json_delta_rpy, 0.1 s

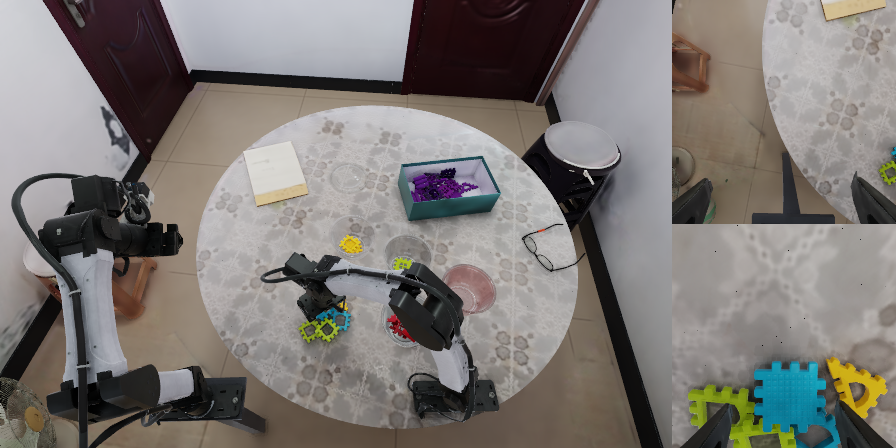R 227 16 37, 10 9 -99, 57 -82 -1, 68. L 271 356 319, 47 -1 -88, 2 -100 3, 92. Camera -136 -34 980, 56 0 -83, -2 -100 -2

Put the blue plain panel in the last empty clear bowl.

{"right": {"position": {"x": -0.1, "y": -0.3, "z": -0.9}, "rotation": {"roll": -0.2, "pitch": 0.1, "yaw": 0.0}, "grip": 0.76}}
